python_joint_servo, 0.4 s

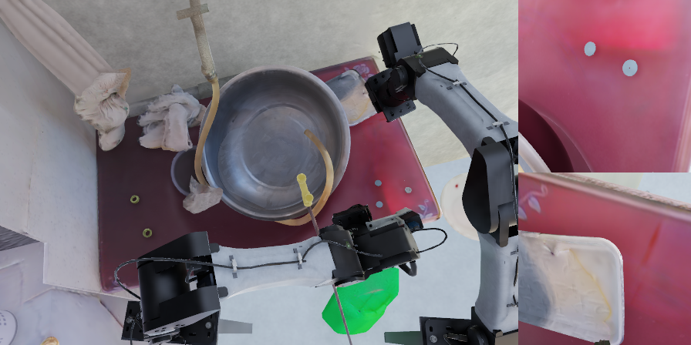R joints 18 128 108 -49 -3 80, 493 -141 85, 33 16 -93, -82 -44 -37, 0. L joints -73 113 77 -29 -35 7, 221 -90 80, 65 -16 -75, -74 -36 -57, 46. Camera -5 -1 855, 39 15 -91, 6 -99 -14
right.servo_j([0.312, 2.230, 1.883, -0.848, -0.057, 1.405])
right.gripper.move(0.000)
left.servo_j([-1.277, 1.979, 1.341, -0.504, -0.607, 0.118])
left.gripper.move(0.046)

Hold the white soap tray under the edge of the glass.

right.servo_j([0.330, 2.285, 1.964, -0.837, -0.050, 1.478])
left.gripper.move(0.045)
